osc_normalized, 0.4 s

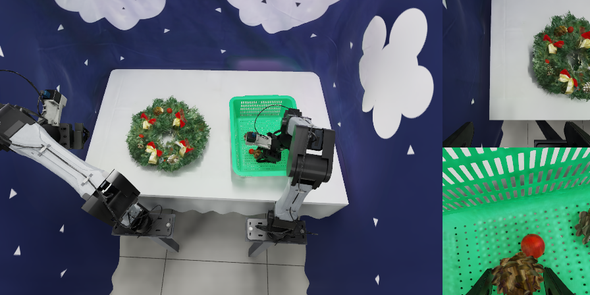R 285 -178 22, 0 52 -85, 99 -9 -6, 52. L 186 397 307, 55 -1 -83, 0 -100 1, 92. Camera -171 -43 953, 46 2 -89, 4 -100 1

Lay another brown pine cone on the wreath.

[-0.002, -0.003, 0.003, 0.000, 0.000, 0.000, -0.14, 0.000, 0.000, 0.000, 0.000, 0.000, 0.000, -1.00]
